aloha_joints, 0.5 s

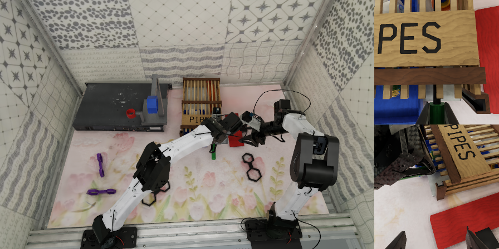R joints -11 101 68 -47 -49 -77, 360 -242 108, 24 72 -65, 94 -33 -1, 67. L joints -56 144 132 -56 -28 -44, 387 -122 72, 56 -2 -83, -9 -100 -4, 17. Camera -138 5 928, 57 -1 -82, -5 -100 -2
[-0.972, 2.509, 2.311, -0.979, -0.493, -0.768, 0.18, -0.189, 1.756, 1.188, -0.813, -0.861, -1.341, 0.73]

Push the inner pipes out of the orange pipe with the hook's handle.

[-0.974, 2.504, 2.292, -0.962, -0.430, -0.744, 0.00, -0.189, 1.756, 1.188, -0.813, -0.861, -1.341, 0.74]
